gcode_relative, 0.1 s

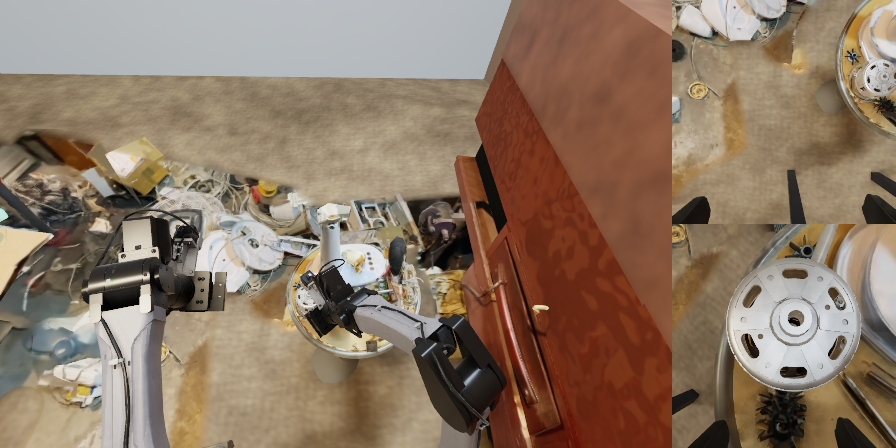R 351 39 63, 39 31 -87, 65 -76 3, 64. L 272 273 311, 46 -2 -89, 0 -100 2, 92. Camera -62 26 893, 66 -3 -75, -2 -100 2

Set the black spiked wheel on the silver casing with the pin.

T1 G91 G1 X0.0 Y0.0 Z0.0 A0.0 B0.0 C0.0 S63.6
